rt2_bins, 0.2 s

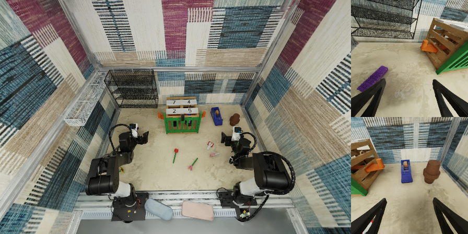R 373 -327 104, 97 3 -25, 1 -100 -6, 92. L 392 285 112, 90 -26 -34, -23 -97 12, 93. Camera -124 30 897, 64 1 -77, -1 -100 -2

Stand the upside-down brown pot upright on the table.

0 140 114 134 126 144 132 17 128 128 128 128 128 128 0
